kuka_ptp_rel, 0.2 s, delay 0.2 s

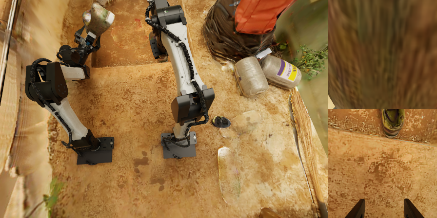R joints 12 103 112 -80 4 -1, 383 -162 243, 32 -1 -95, 21 -97 8, 48. L joints 6 129 68 73 30 38, 576 202 187, 89 -42 18, -19 -71 -68, 69. Camera -10 -123 744, 25 -5 -97, -6 -100 3

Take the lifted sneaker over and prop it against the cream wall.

R: PTP_REL {A1 -1.58, A2 4.27, A3 2.29, A4 2.79, A5 -1.29, A6 -0.42}
R: GRIP(48.1)
L: PTP_REL {A1 0.78, A2 0.74, A3 2.49, A4 -1.38, A5 -2.18, A6 -4.46}
L: GRIP(29.2)
